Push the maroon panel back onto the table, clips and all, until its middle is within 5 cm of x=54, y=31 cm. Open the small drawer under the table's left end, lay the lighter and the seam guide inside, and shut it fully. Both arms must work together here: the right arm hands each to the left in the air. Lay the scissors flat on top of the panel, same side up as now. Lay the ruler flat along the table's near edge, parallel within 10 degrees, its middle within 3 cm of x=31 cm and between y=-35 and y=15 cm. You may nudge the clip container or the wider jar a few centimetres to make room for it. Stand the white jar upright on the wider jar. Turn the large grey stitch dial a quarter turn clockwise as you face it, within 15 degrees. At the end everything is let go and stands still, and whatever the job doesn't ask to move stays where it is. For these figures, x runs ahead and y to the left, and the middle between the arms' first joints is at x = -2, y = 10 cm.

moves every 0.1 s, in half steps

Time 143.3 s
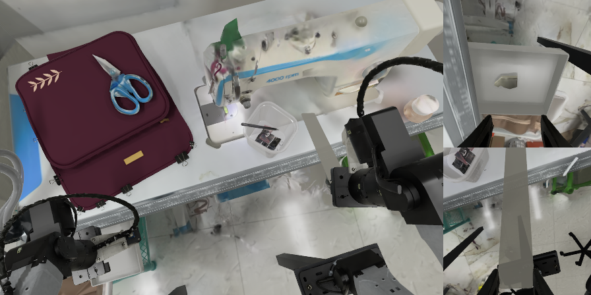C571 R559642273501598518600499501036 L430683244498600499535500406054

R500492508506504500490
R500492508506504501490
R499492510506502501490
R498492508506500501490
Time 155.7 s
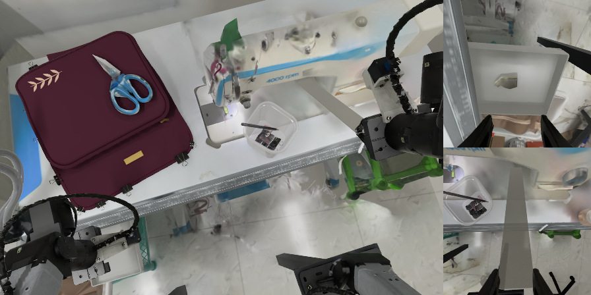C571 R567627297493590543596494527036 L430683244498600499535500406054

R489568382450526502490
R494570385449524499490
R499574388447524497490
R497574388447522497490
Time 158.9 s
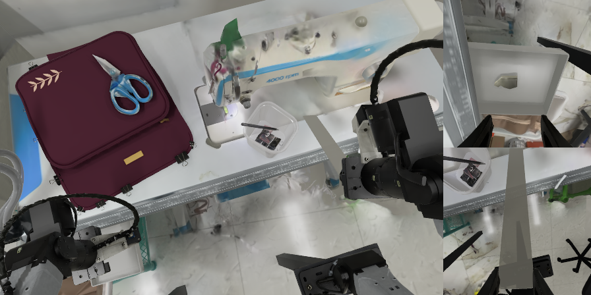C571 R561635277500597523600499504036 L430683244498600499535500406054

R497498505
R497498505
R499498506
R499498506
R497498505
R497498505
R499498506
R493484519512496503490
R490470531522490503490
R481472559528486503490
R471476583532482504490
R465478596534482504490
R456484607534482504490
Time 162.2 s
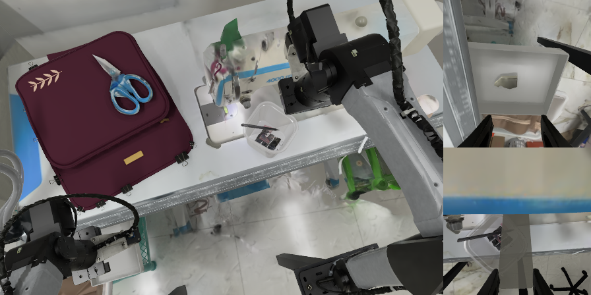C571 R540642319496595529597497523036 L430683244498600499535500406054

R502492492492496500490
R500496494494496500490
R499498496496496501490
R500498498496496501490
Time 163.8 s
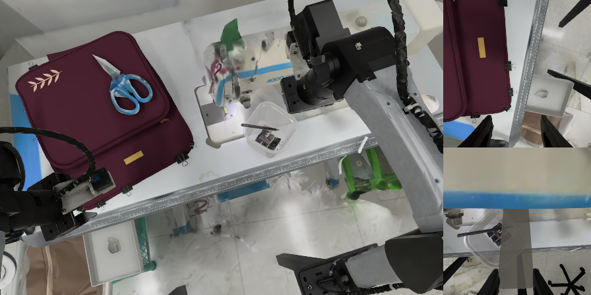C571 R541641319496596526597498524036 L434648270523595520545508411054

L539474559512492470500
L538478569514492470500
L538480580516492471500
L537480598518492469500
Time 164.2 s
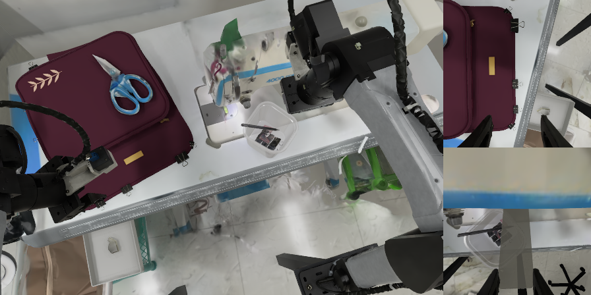C571 R540641319495596526597498524036 L439646279534591524549505413054

L531484582517494475500
L530482584519492474500
L531480588521492472500
R501496502 L534476603524492471500
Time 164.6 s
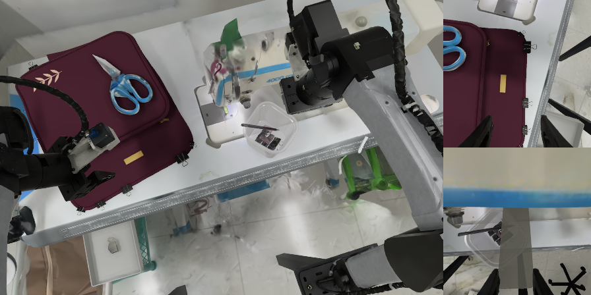C571 R540642318495597525597499525036 L442646290542585531553504416054

R501496502 L528480585522494477500
R501496502 L529478588522494477500
R501496504 L530476592523492475500
R501496504 L535474608524492471500
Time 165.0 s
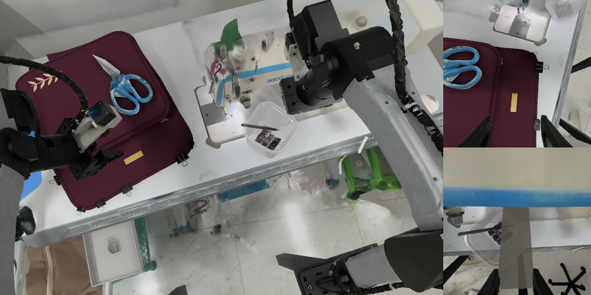C571 R540642318495597525597499525036 L445645301548579538557505418054

R501496504 L529480590520494476500
R501496504 L527478589522494477500
R501496504 L528476594525494475500
R501498504 L530474609527492474500
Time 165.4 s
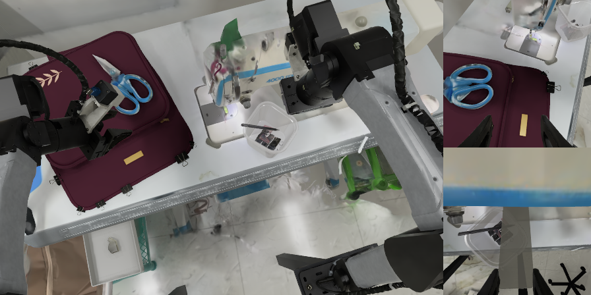C571 R540642318495597525597499525036 L448645312554571545562504421054

R501498502 L526478591522494479500
L529480590522496479500
L532480595524496477500
L537480606527496476500
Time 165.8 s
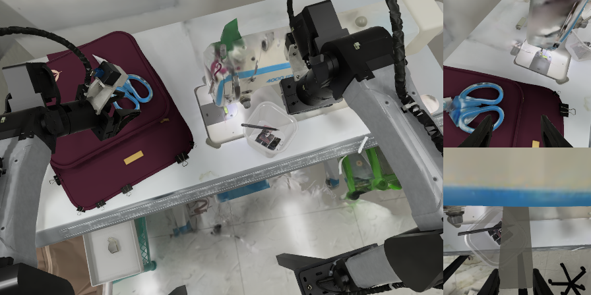C571 R540642318495597525597499525036 L452646324558563552565502424054

L532482585521498481500
L534484585521498481500
L537484590524496479500
L542488602526496478500
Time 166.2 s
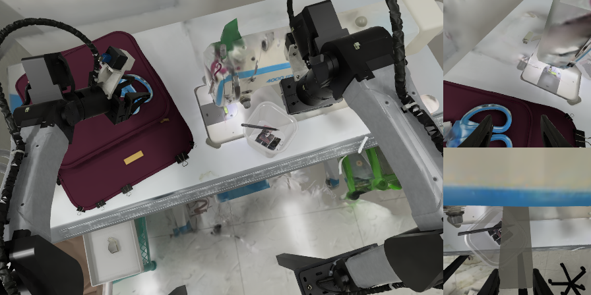C571 R540642318495597525597499525036 L455647333561557556567501426054

L537490582523498483500
L535488583523498483500
L533482589525498484500
L535480598527496482500
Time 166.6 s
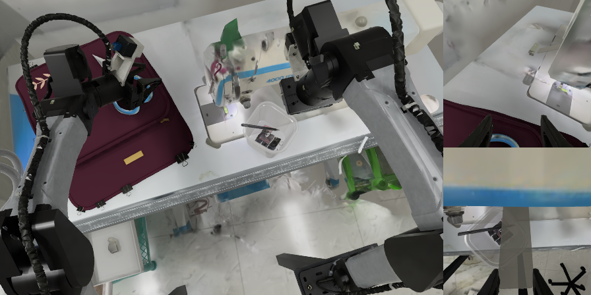C571 R540642318495597525597499525036 L461650346563548561570499428054

L532486578522498485500
L533490566520498486500
L526484562519498488500
L522478561521498489500
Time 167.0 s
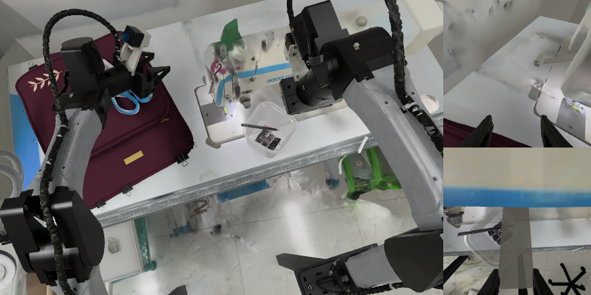C571 R540642318495597525597499525036 L465653354565542564571497430054

L521482555519500490500
L520486544518500492500
L517486539516500494500
L516486533516500494500
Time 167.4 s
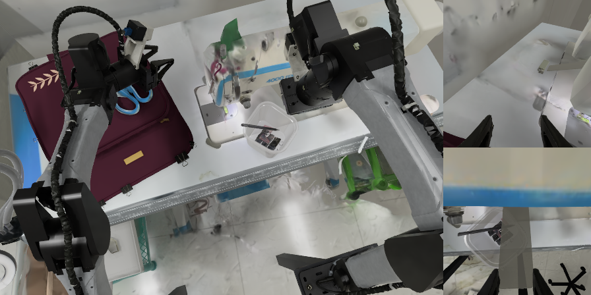C571 R540642318495597525597499525036 L466653359565538566572496431054

L516484535516500496500
L516486533516500496500
L516488533516500496500
L514488526515500498500
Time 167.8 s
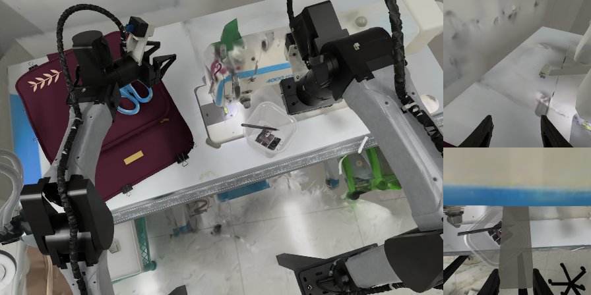C571 R540642318495597525597499525036 L468653362566535566572496431054

L509488521513500499500
L508484518513500499500
L506484518515500500500
L506486516512500501500
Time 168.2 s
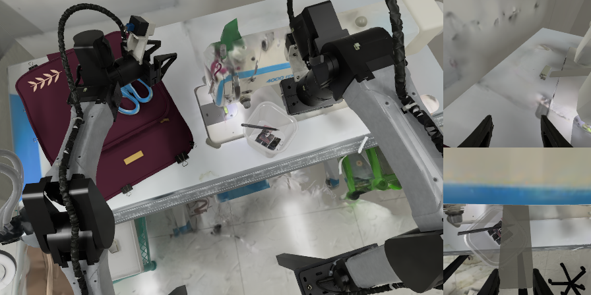C571 R540642318495597525597499525036 L468653363566534567572496431054

L506488516512500501500
L507492514510500501500
L504492509508500500500
L500494506
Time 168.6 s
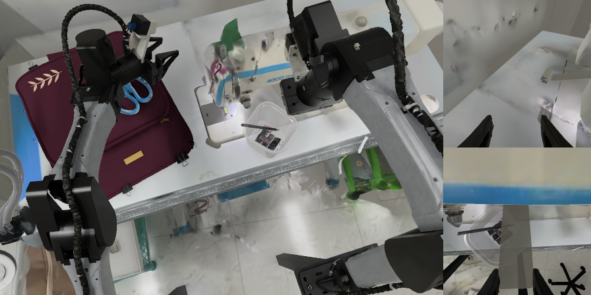C571 R540642318495597525597499525036 L469652364566531568572499430054

L499496504
hold
hold
hold
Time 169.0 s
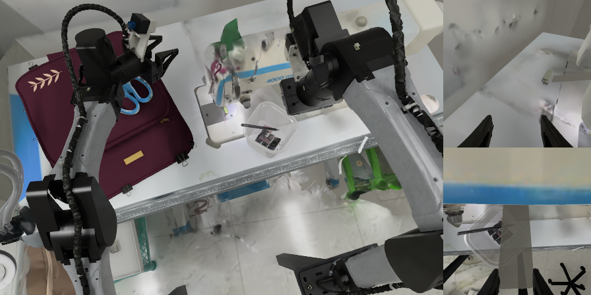C571 R540642318495597525597499525036 L469651365566530568572500430054

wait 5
R505486487506502501490
R510476469512502503490
R515466456525504506490
R517460457537504509490
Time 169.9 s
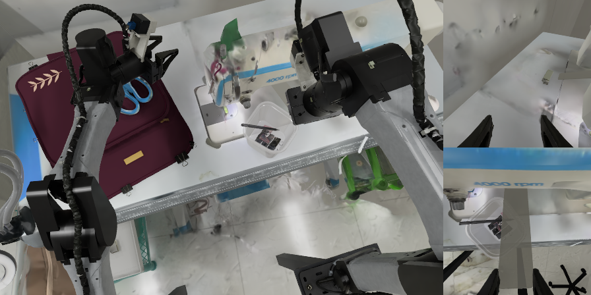C571 R542639311494595530597499525036 L469652365566531568572500431054

R514468470547504512490
R509476488550504513490
R499484510556502516490
R494484525562502518490
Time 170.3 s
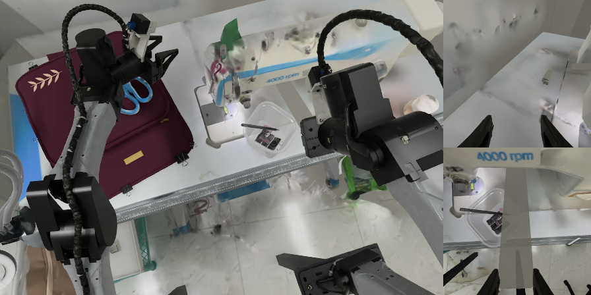C571 R546639301490588547597498525036 L469652365566531568572500431054

R489480536567502519490
R486472546571502520490
R484462556575502521490
R480450561579502522490
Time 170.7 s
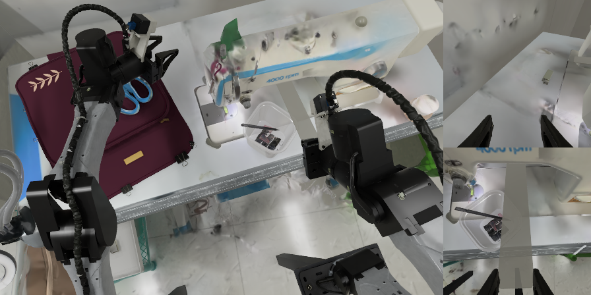C571 R547646299487579561597497524036 L469652365566531568572500431054

R479440565585502524490
R478428569588502526490
R478416571592502527490
R478402571594502528490
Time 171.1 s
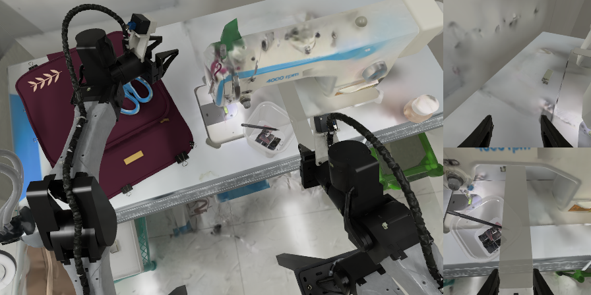C571 R548655300484562577597495524036 L469652365566531568572500431054

R477388566582502527490
R477376560568500523490
R478370554558500523490
R480380547550500521490
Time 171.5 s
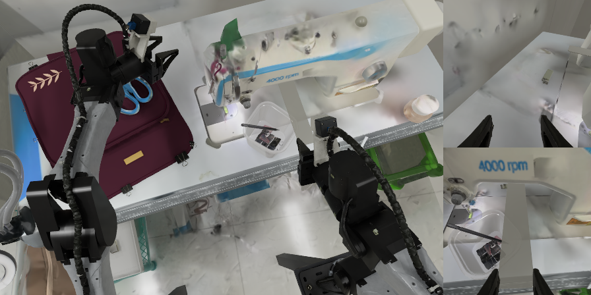C571 R547654303483550585597495523036 L469652365566531568572500431054

R481392541545500520490
R482396537543500517490
R485400535541500517490
R486408531537500516490
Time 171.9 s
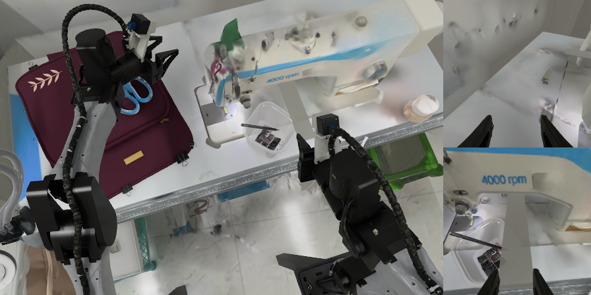C571 R546651305482546587597495522036 L469652365566531568572500431054

R487416528533500515490
R488424524530500514490
R488434522526500513490
R490446516520498511490
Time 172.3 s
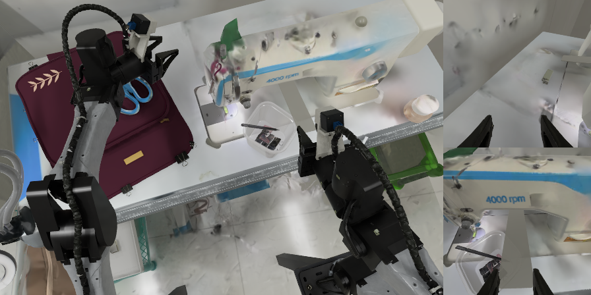C571 R546645307481537591598497522036 L469652365566531568572500431054

R493462513515498508490
R494478507509498504490
R497492503
hold
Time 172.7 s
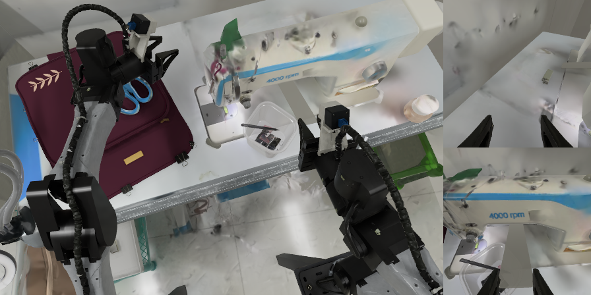C571 R545640309480531593598498521036 L469652365566531568572500431054

R500508498
R499508498
R500510498
R500510498
R500510498
R499512498
R499510498
R499510498
R504508501502496500490
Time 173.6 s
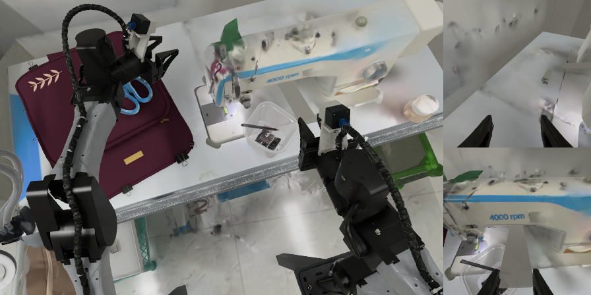C571 R545640309480530593598498522036 L469652365566531568572500431054

R509508504507494504490
R513512507510490502490
R513514505512488503490
R513514507512488501490
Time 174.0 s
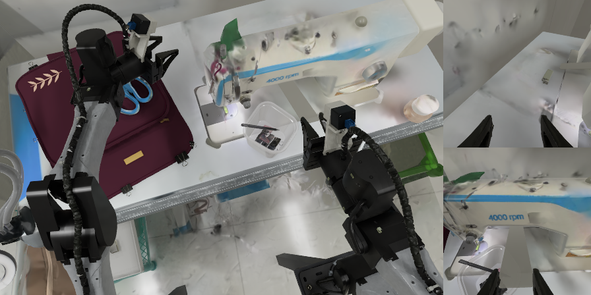C571 R547641310475527593597500526036 L469652365566531568572500431054

R513516507512490501490
R508516510510492501490
R505518514508492500490
R502518517506494500490
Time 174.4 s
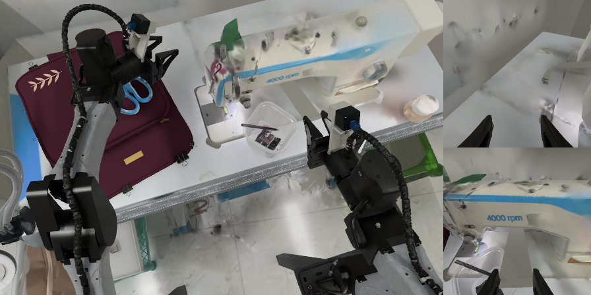C571 R548642312470522593595500530036 L469652365566531568572500431054

R499518518
R498518518
R500520516
R500520516500500500490
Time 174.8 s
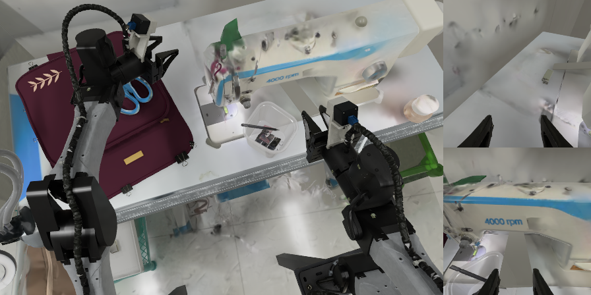C571 R548643315469520593595499532036 L469652365566531568572500431054

R502520517
R501520519500498500490
R501520519
R501520519
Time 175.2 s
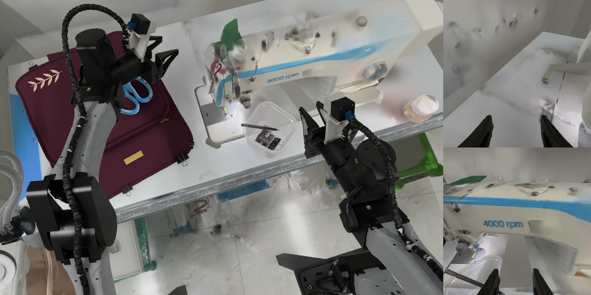C571 R547644318467519592594499534036 L469652365566531568572500431054

R499518518
R501518521498500500490
R502518525
R501518527496500499490
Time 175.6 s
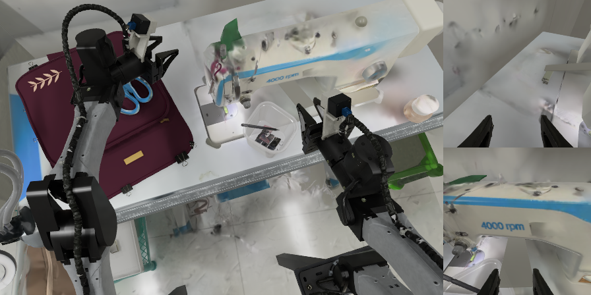C571 R546646321465518592594499535036 L469652365566531568572500431054

R503520528
R504520526495500497490
R504520526
R504520526494500499490
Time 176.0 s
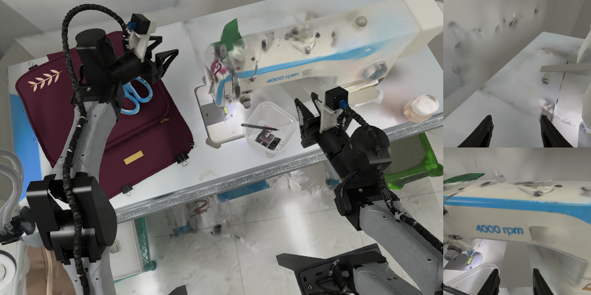C571 R545647325464518591593499537036 L469652365566531568572500431054

R503522528
R503524528494500499490
R504524526492500498490
R505526522488500497490
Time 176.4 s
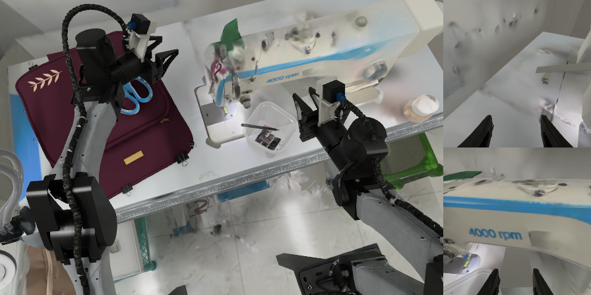C571 R545648329462519591592500539036 L469652365566531568572500431054

R503526519487502495490
R502528515485502494490
R503528513483504494490
R505530514481504493490
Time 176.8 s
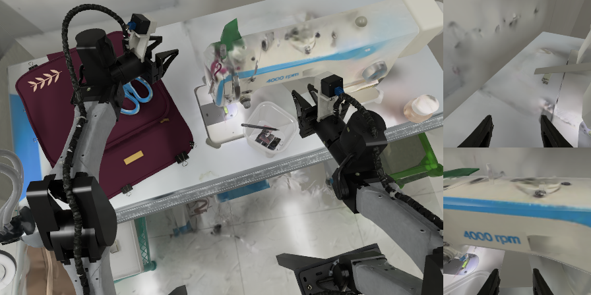C571 R545649331462521590592499539036 L469652365566531568572500431054

R507530512479506493490
R505532512479506493490
R506532510479506493490
R504534507475506492490
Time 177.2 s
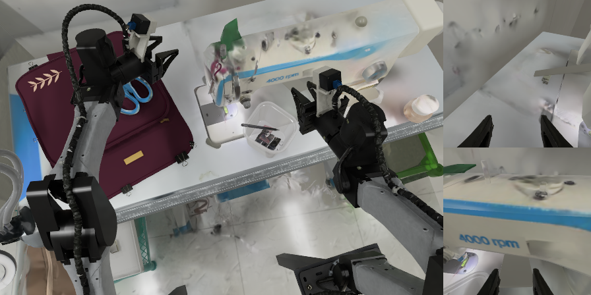C571 R545649332462526589592499540036 L469652365566531568572500431054

R505536505473506491490
R505536505471506493490
R503534505471506493490
R504536501473506493490
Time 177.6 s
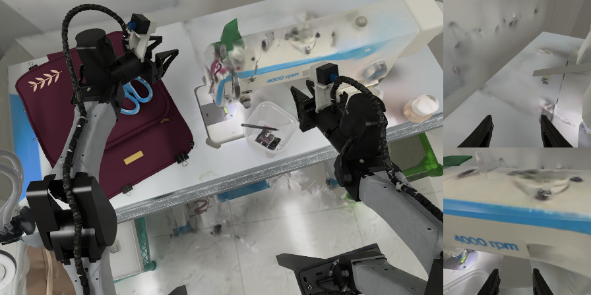C571 R545649333462533587591499540036 L469652365566531568572500431054

R505536497477506494490
R503536495481506495490
R503534495483506496490
R503534495483506496490
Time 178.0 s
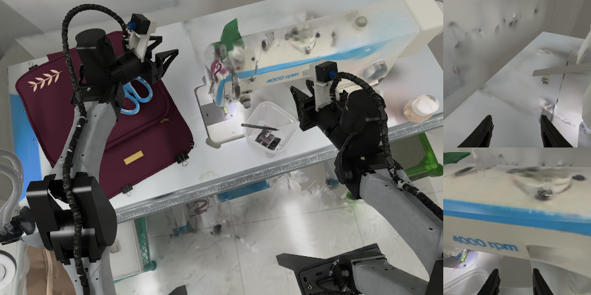C571 R544650334462534586591499541036 L469652365566531568572500431054

R503534495483506496490
R503534495483506496490
R505534495484506498490
R506532493486504499490
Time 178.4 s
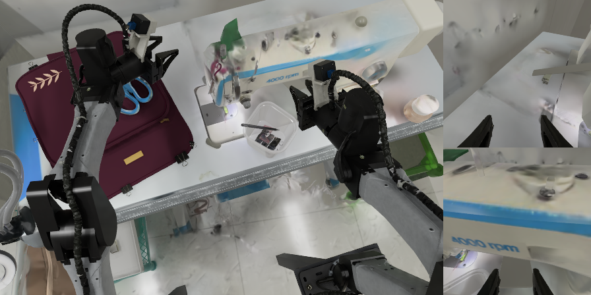C571 R544650334463536586592499540036 L469652365566531568572500431054

R506532493486504499490
R506530493488504499490
R506530493488504499490
R506528493490502499490
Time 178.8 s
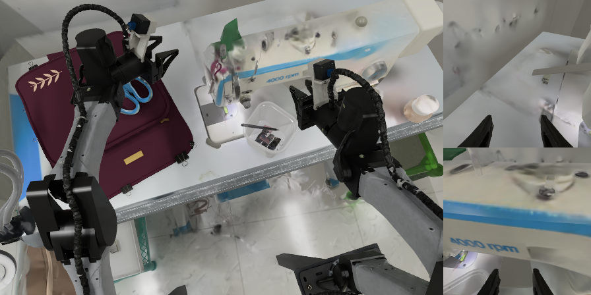C571 R544650334464537586592500539036 L469652365566531568572500431054

R506528493490502498490
R506526491490502498490
R504526491490500498490
R504524491492500498490
R504524491492500498490
R504524491492500498490
R504524491492500498490
R502522490492500498490
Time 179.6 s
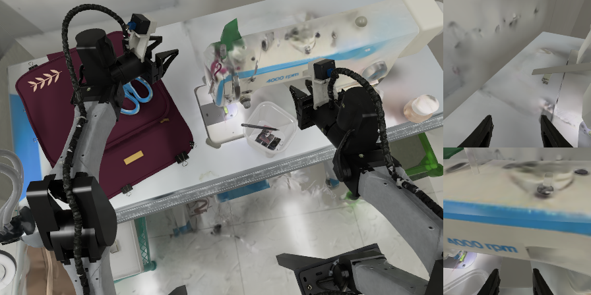C571 R544650334465538586592500538036 L469652365566531568572500431054

R501522490492500498490
R500520492494500499490
R501514494
R501508496
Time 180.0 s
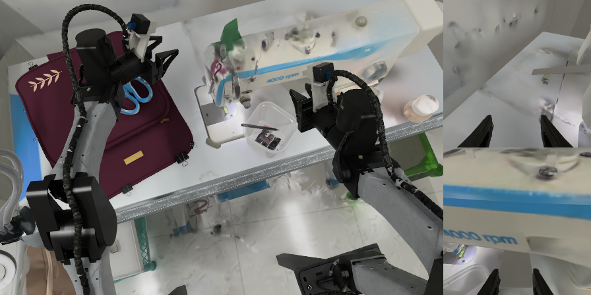C571 R545653333465540585593501538036 L469652365566531568572500431054

hold
hold
hold
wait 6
R504508493490496498490
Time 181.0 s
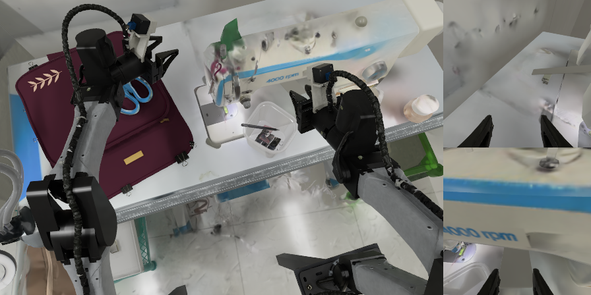C571 R545654333465541584593501538036 L469652365566531568572500431054

R508520484479494493490
R505514481475494492490
R502498484477496492490
R499480487483496494490
